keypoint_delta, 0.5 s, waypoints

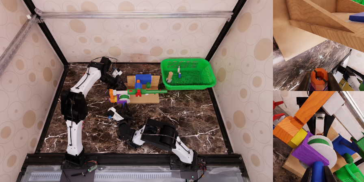R -73 789 386, -2 -4 100, 71 -71 -1, 18. L -84 770 502, 70 71 -8, 71 -70 -4, 25. Camera 912, 0 85 53, 100 0 0

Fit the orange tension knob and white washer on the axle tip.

R500501500506498500497506500 L500507503485513498522478495
